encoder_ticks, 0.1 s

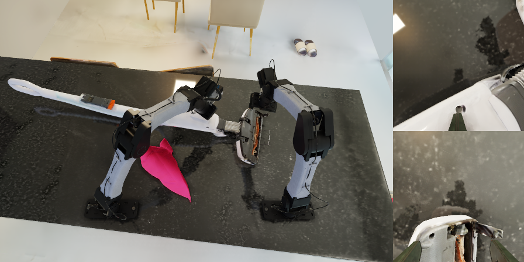R joints 12 113 89 -47 6 21, 445 -276 96, 34 -5 -94, -18 -98 -2, 70. L joints -43 130 114 -44 0 0, 407 -38 111, 36 -34 -87, -69 -73 0, 0. Camera -198 28 989, 50 -1 -87, 0 -100 1
2182,3339,3058,1517,2119,2289,70,1554,3526,3343,1542,2046,2047,0

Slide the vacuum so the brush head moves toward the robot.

2180,3349,3089,1501,2148,2309,70,1555,3545,3325,1531,2048,2052,0
